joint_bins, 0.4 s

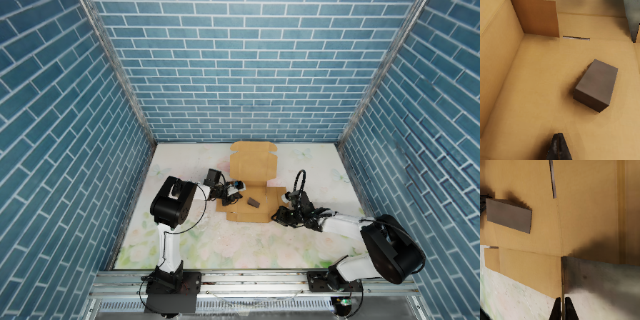R joints 29 83 30 -2 -21 47, 247 -100 33, 28 58 -77, -11 -77 -62, 2. L joints -19 118 58 6 46 50, 366 52 15, 14 -81 -57, -99 -15 -3, 0. Camera -121 66 888, 64 -1 -77, -1 -100 1

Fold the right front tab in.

125 164 191 48 121 120 0 129 128 128 128 128 128 0
